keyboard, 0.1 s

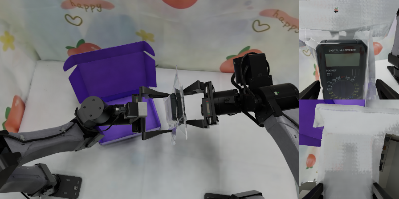R 78 515 184, -93 38 1, 7 20 -98, 68. L 45 541 180, 99 -12 1, 3 20 -98, 92. Camera 786, 0 93 38, 100 0 0

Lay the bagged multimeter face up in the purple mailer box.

R> x41
